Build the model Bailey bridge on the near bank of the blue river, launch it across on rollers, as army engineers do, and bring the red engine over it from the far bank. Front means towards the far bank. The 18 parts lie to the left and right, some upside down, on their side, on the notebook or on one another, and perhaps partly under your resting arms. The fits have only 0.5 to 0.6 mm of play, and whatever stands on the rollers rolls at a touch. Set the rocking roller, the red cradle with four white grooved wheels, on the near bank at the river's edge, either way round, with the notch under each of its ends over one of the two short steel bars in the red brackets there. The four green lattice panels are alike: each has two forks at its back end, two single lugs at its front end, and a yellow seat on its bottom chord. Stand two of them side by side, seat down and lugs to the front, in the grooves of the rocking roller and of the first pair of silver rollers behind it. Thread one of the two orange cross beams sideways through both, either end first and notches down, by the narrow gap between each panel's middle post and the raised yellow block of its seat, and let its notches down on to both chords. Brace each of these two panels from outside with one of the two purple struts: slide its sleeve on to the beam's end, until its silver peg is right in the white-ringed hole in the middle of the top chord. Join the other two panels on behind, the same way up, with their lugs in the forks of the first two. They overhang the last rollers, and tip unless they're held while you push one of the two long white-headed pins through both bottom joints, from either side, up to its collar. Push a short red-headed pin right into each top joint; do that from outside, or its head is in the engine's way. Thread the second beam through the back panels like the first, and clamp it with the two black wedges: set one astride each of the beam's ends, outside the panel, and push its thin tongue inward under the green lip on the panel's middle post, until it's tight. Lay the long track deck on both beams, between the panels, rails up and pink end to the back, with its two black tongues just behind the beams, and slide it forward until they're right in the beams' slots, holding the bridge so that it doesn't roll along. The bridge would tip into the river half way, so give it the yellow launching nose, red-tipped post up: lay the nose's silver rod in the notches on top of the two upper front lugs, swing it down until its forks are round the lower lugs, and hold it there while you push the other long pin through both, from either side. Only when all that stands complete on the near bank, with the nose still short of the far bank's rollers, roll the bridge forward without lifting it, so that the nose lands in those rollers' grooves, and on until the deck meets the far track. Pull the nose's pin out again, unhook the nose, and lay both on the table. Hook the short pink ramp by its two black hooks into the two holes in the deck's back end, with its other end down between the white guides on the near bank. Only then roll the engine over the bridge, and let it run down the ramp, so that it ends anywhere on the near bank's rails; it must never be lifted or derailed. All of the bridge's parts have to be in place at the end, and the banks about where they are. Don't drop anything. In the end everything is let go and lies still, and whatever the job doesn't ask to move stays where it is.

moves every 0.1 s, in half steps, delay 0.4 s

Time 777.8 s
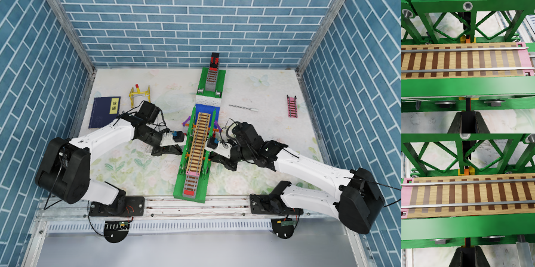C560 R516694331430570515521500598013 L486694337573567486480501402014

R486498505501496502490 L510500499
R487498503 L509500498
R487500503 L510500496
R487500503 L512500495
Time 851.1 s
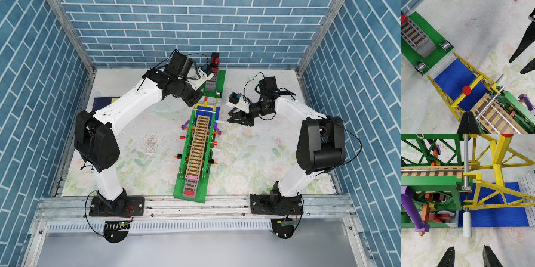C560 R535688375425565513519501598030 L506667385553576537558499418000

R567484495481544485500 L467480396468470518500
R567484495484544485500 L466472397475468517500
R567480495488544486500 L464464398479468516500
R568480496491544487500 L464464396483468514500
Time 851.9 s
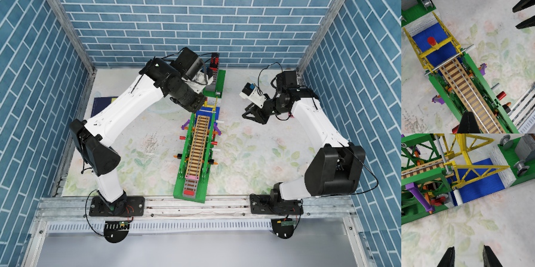C560 R549674371441575531550504586030 L504655362540589523573484434000

R565488504496546490500 L462496408496462517500
R561496505498544491500 L461508409499462517500
R556506504496544493500 L460520415502462517500
R549512502496542493500 L461524419503462516500
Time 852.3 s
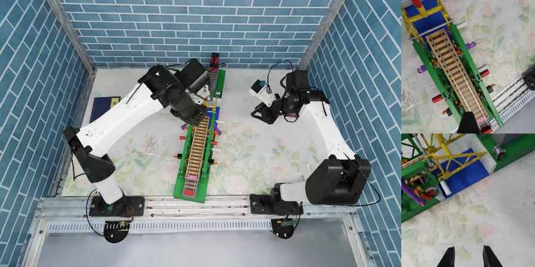C560 R557670370451578538565503576030 L504653346533592520581484443000

R540520500495534494500 L465530427508462512500
R531524502496528495500 L469534431511462509500
R525524505496524495500 L472538437512464508500
R522520507497518497500 L478544447515466502500
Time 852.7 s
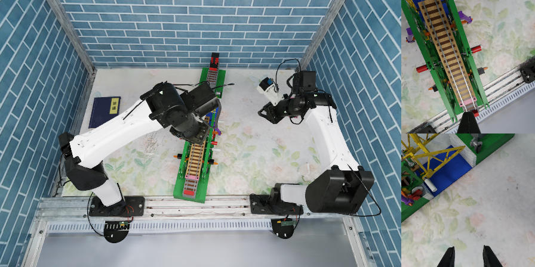C560 R564668370461580546577501564030 L503654330525595521588488453000

R519514510500514497500 L480552456517468501500
R518512511502512496500 L481556460518470500500
R516512510502510496500 L485560468517474498500
R516510510502510496500 L485566476519476497500
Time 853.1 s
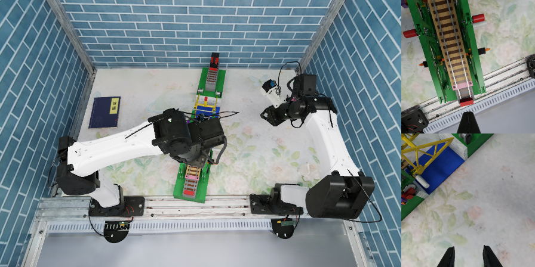C560 R566670368466581547583502556030 L501661316516596524593493463000

R516510510502510496500 L483564483519478497500
R512508508500508497500 L484566490517480495500
R509504508502506499500 L485564498517484495500
R507502505 L486544505516486497500
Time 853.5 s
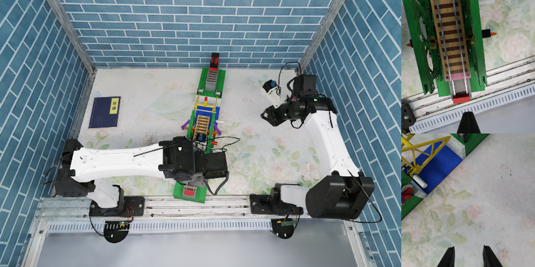C560 R566670368467582548584502555030 L501672307512595528596497471000

R504502502 L488534511514490495500
L489530512513492497500
L484526512514494501500
L483524517513496502500
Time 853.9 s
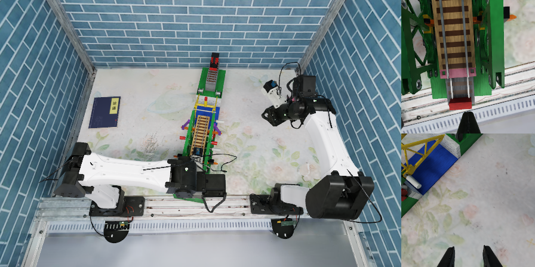C560 R568671369470582549585500552030 L500685303508594532597499477000

L486522520511496501500
L483524523511496504500
L481522524510498505500
L483520526511498506500
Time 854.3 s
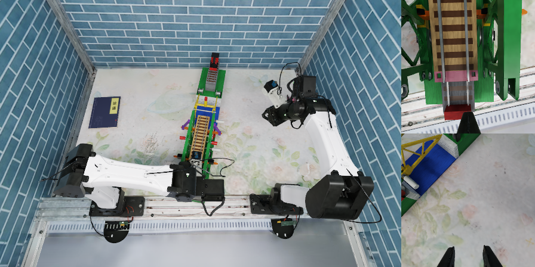C560 R568671369470582549586500551030 L500689303510594533598497480000

L478522527511498506500
L477522523511500509500
L476522524511500509500
L473520524512498511500
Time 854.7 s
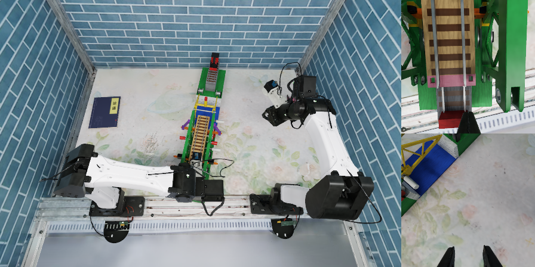C560 R568671369470582550586500551030 L501692304511594534598495481000

L473518521511498512500
L473514518511500512500
L475510517511500512500
L473508515511500509500
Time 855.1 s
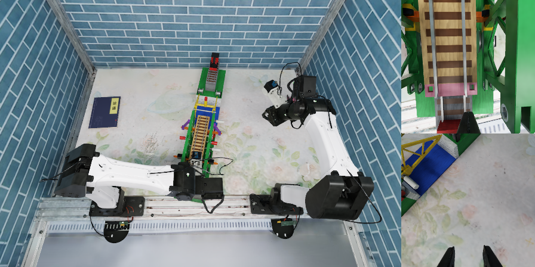C560 R568671369470582550586500551030 L501694305512593534598494481000

L473508515511500509500
L472508517511498509500
L476504513509498508500
L484498509507500505500
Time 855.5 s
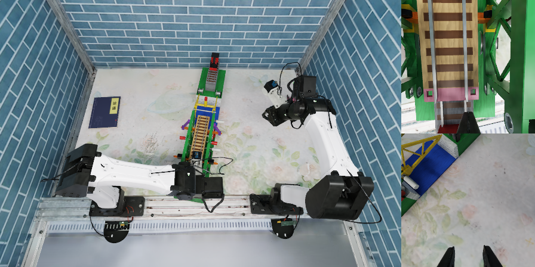C560 R568671369470582550586500551030 L501695306511593534598495481000

L488498505
L491498502
L494496500
L499494498
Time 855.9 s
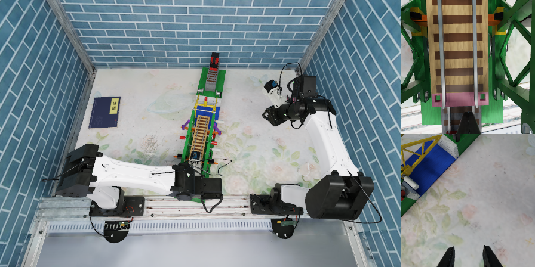C560 R568671369470582550586500551030 L499697307508592537598499481000

L500496497
L502498499
hold
hold
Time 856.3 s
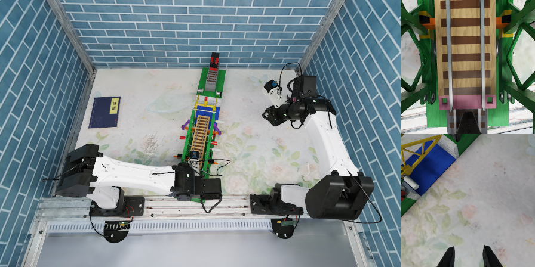C560 R568671369470582550586500551030 L498697308507592539598501481000

hold
L503500500
L505502503
L505504506
L505506509
L505506512
L505506512
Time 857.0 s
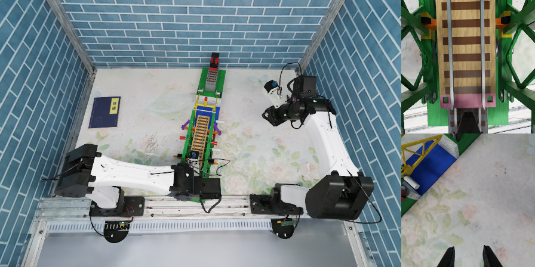C560 R568671369470582549586500551030 L498697308507592539598500481000

L508506512
L509504511
L509504513
L510504518
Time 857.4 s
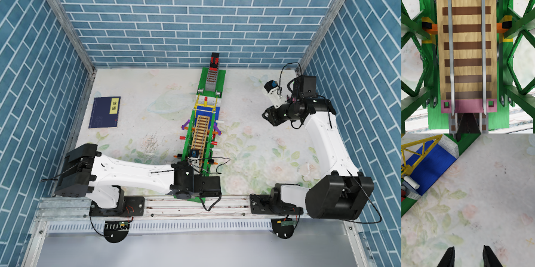C560 R568671369470582549586500551030 L497697309507592539598501481000

L511504522
L513504524
L514504522
L517506522
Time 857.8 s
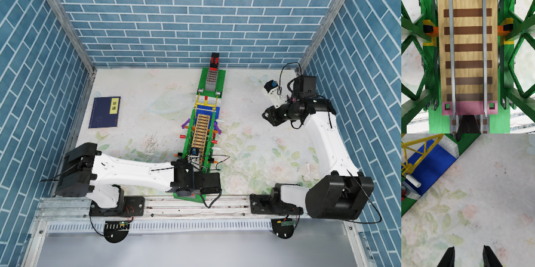C560 R568671369470582549586500551030 L498697311507592539598501481000

L517506522
L520506523
L520506523
L523506523
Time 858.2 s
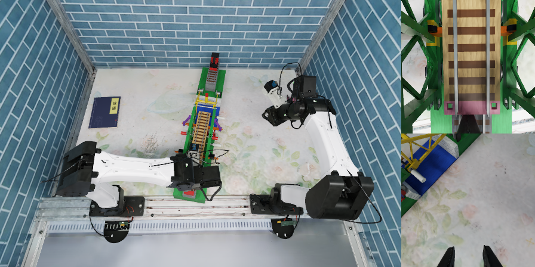C560 R568671369470582549586500551030 L498697316507592539598501482000

L524504521
L526504520
L523504514
L523504511
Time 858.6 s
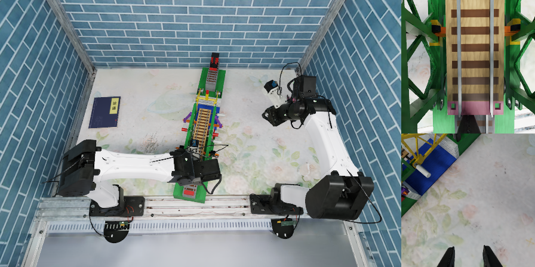C560 R568671369470582549586500551030 L497697320506592540598501482000

L523504511
L523504511
L523504511
L524504509
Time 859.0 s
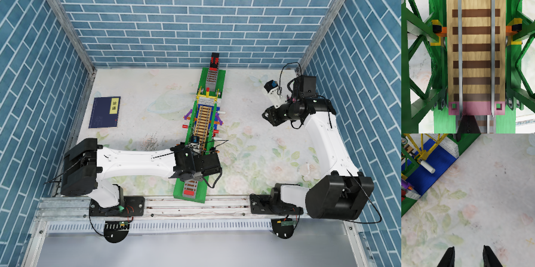C560 R568671369470582549586500551030 L498697323506591540598502482000

L522504507
L521504503
L520504501
L521504500
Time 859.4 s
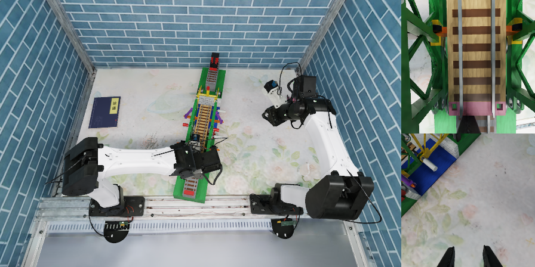C560 R568671369470582549586500551030 L498697325506591540598502482000

L521504500
L518504500
L510502499
L504500499
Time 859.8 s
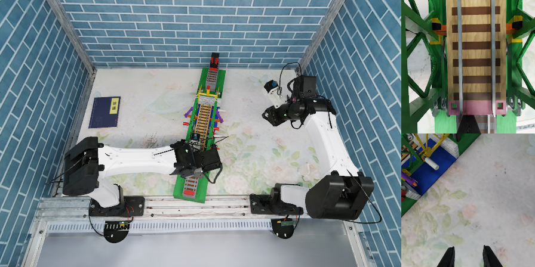C560 R568671369470582549586500551030 L498697325506592540598502481000

hold
hold
hold
hold
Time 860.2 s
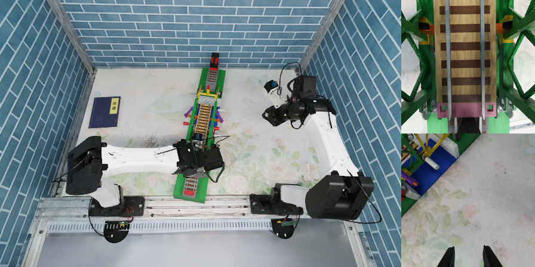C560 R568671369470582549586500551030 L501697325507592538598500481000

L501500504
L504500507
L505500514
L504500520
L505500524
L504500526
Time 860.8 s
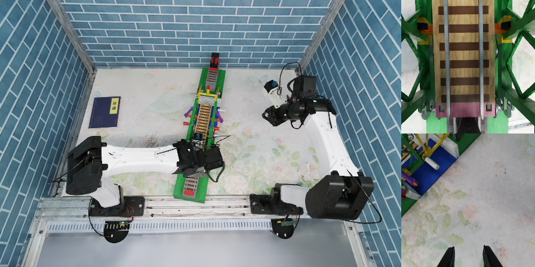C560 R568671369470582549586500551030 L501697326508592538598500481000

L505500524
L505500524
L507500526
L507502526
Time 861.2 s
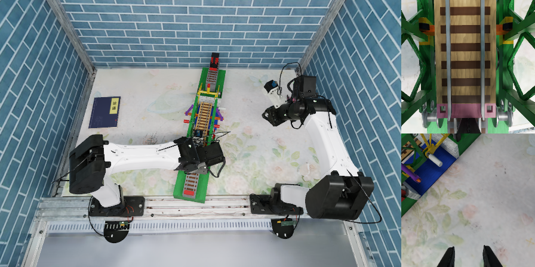C560 R568671369470582549586500551030 L501697329507592538598500482000

L508500527
L507500526
L510500526
L510500526
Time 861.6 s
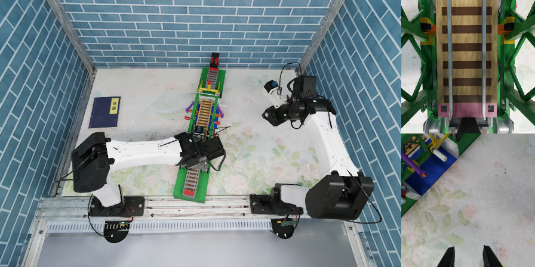C560 R568671369470582549586500551030 L502697333506592538598500482000

L510500526
L508500527
L508500527
L508500527
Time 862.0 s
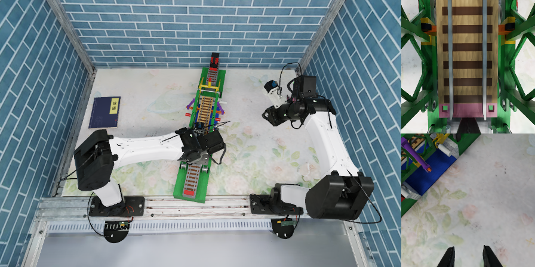C560 R568671369470582549586500551030 L502697337506592538598501482000

L510500526
L510500526
L510500526
L508498527
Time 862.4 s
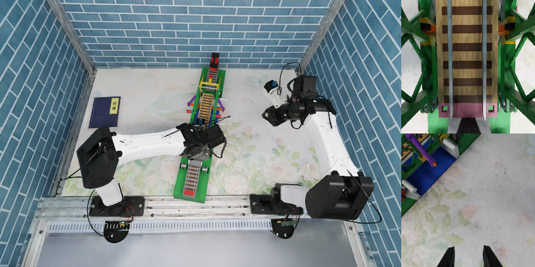C560 R568671369470582549586500551030 L503698341506592538598501482000

L510498526
L508498525
L507500518
L508502515
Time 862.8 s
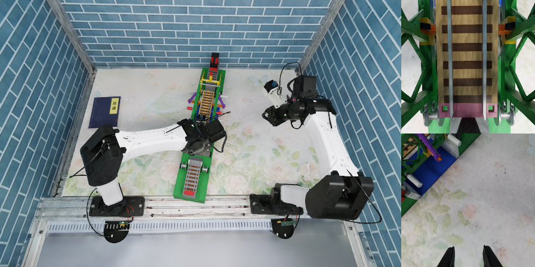C560 R568671369470582549586500551030 L504698345506593537598501482000

L508502515
L506502516
L506500516
L506500513
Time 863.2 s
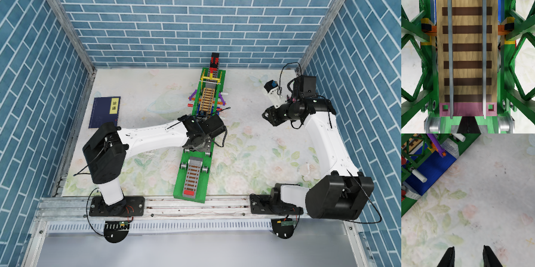C560 R568671369470582549586500551030 L504697349506592538598501482000

L506500510
L504500507
L504500505
L503500503
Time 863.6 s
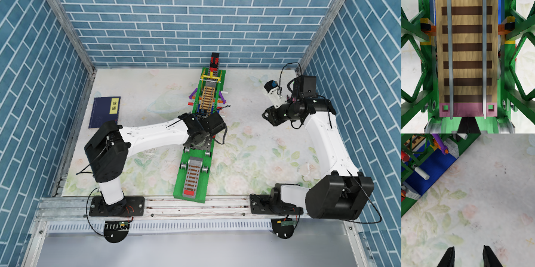C560 R568671369470582549586500551030 L504698351506593537598501481000

L504500502
L504500502
L504500502
hold
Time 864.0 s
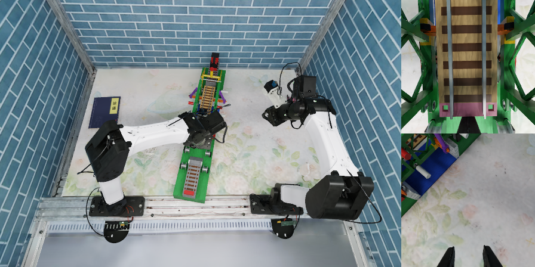C560 R568671369470582549586500551030 L505698352506592537598501481000

hold
hold
hold
hold
hold
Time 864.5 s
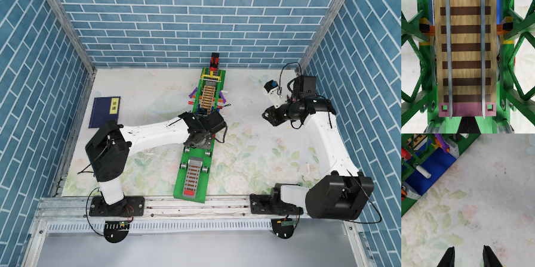C560 R568671369470582549586500551030 L505698352507592538598500481000

hold
L500500503
L501500504
L502500509
L502500514
L502500517
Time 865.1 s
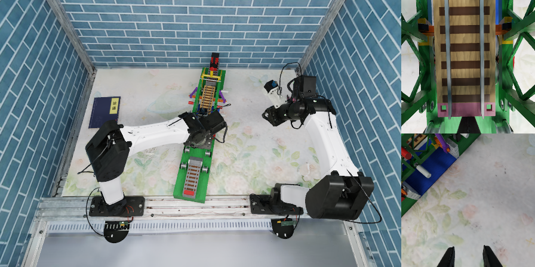C560 R568671369470582549586500551030 L505698352507592538598500481000

L500500518
L499500514
L498500513
L498500510
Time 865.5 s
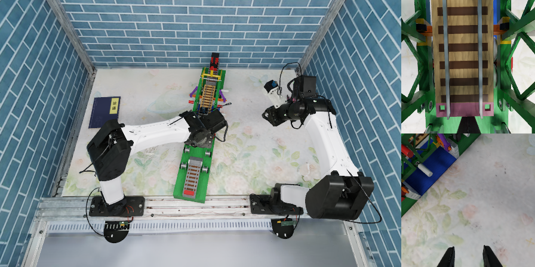C560 R568671369470582549586500551030 L506698354507592538598500481000

L499500508
L499500508
L499500508
L498500504
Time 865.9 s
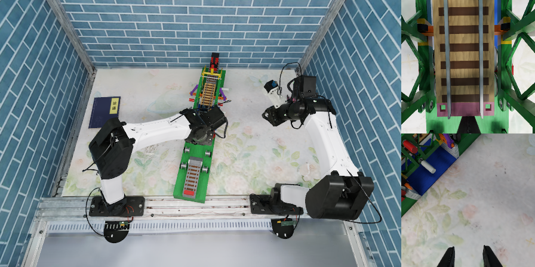C560 R568671369470582549586500551030 L506698356507592538598500481000

L497500503501498502500
L499500498
L499500493
L499500493501500502500
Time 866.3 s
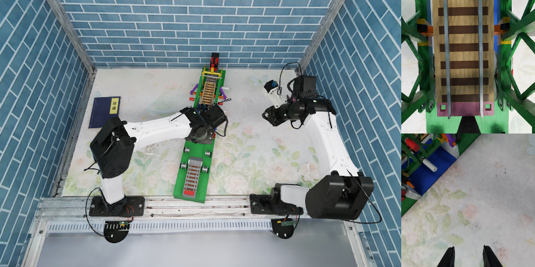C560 R568671369470582549586500551030 L506698357507592538598500481000

L496500493
L496500493
L496500493
L496500493
L496500493
L496500493
L496500495
L493502498
L492502499
L493500498
L497498500
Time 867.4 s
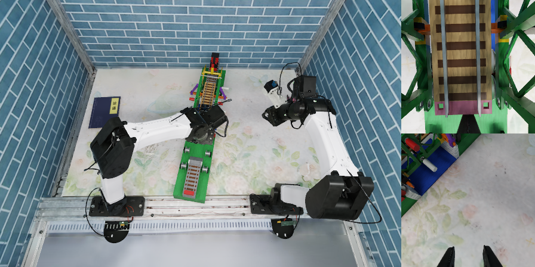C560 R568671369470582549586500551030 L507698357508592538598500480000

L498494501
L500496500
L500496500
L500496500
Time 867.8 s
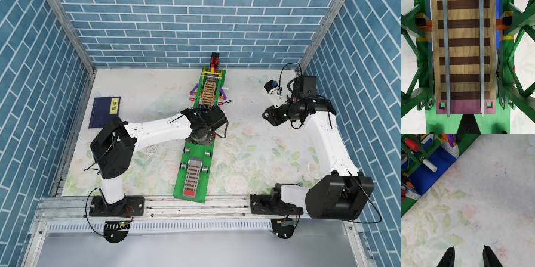C560 R568671369470582549586500551030 L506698356506592538598501481000

L500496500
L500496500
hold
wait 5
R496498501500492503500 L495496491498500501500
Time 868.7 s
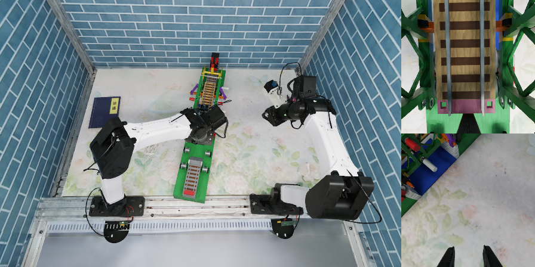C560 R568671369470582549586500551030 L506698356506592538598501482000

R493494501498484504500 L490490485497500503500
R486492523502472506500 L488478471
R479492545505462509500 L487468461
R466506564505454512500 L484464458497500503536
R457514572506452513500 L478462463496500501536
R460512554508460512500 L479474476497500503524
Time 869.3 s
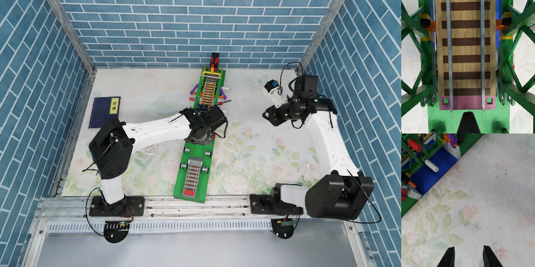C560 R568670370468581549584501554030 L505697356506592538598501481000

R458512558511462512500 L464472483497500500500
R455512564512462514500 L453470485496502498500
R457512569511466512500 L448470487
R454522569509466513500 L442462495495508494500
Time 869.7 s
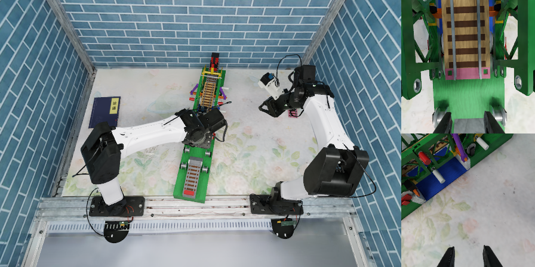C560 R565672379455579542573505568030 L504690350508592538598500480036

R449524566509464513500 L436464500493512492500
R449522563510466515500 L436468500492514494500
R449526560509468516500 L443464510494518490500
R448528556506468516500 L451464519495522486500
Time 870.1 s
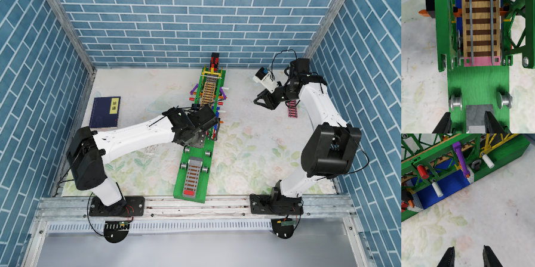C560 R561674389446575537562506578030 L498684348510592539598498480036

R450526552506470516500 L453468522495524486500
R450528549506470516500 L461470534498528483500
R450532543503472516500 L472470543500532482500
R451532541503474516500 L478472551501532480500
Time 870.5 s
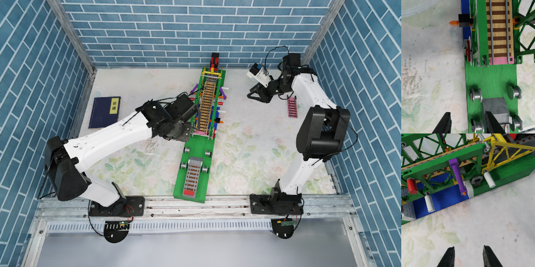C560 R556678400437571532550506586030 L486676350516591539597493477036

R452534536502474514500 L493470565509534476500
R453534531500476516500 L505462578514536474500
R454534530500476516500 L511460589519536473500
R455534521499478514500 L520468596522536473500
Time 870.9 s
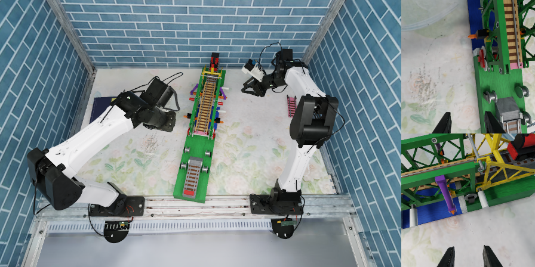C560 R551681411429565528539503592030 L475671357524589538595486472036

R457534514499480514500 L526474600523536475500
R460532511498482513500 L530476601524534473500
R461530507498484513500 L537474606529534475500
R464530505496484511500 L539474609531532475500
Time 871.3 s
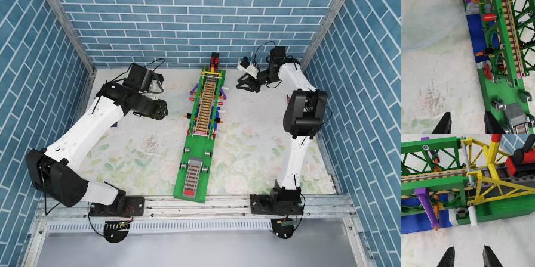C560 R546684419424560524530500595030 L470667368535585540591480463036

R466530501496486511500 L542476606533532477500
R470528497495488510500 L547478608533530477500
R475526493494490508500 L550478605534528478500
R476526491492490507500 L551478604534526481500
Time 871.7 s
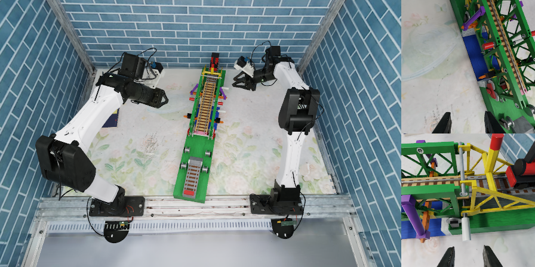C560 R542686423420556521524498597030 L470666381546578542584476452036

R479524492492492507500 L558480600534526481500
R481524490491494505500 L563482599535524483500
R481526487491494505500 L563486594534524484500
R481526487491494505500 L569488591534522484500
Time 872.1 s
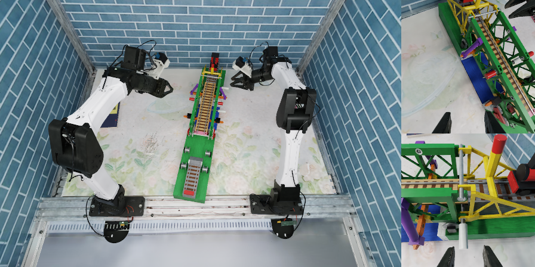C560 R541687424418554519521496598030 L475666395555570545577477441036

R483526486490494504500 L575490589533522487500
R483526486488494505500 L578490583533522487500
R485524489490496504500 L584492578532522488500
R491516492493498504500 L586494574530520489500
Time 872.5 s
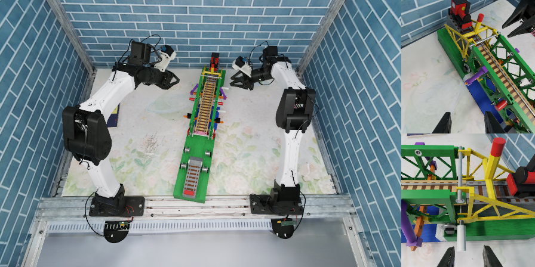C560 R540687425418554519520496598030 L481666408561562549572481433036

R497502497 L582494566529518491500
L587498560526518490500
L586500555525516492500
L577502552523514493500
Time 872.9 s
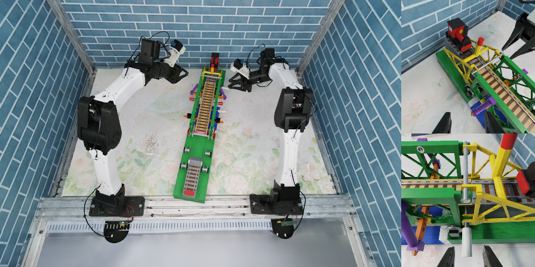C560 R538691423417553515518500598030 L490667420566554552567488427036

L569506543520512493500
L558506537517508495500
L550506533514508495500
L545504530513506497500
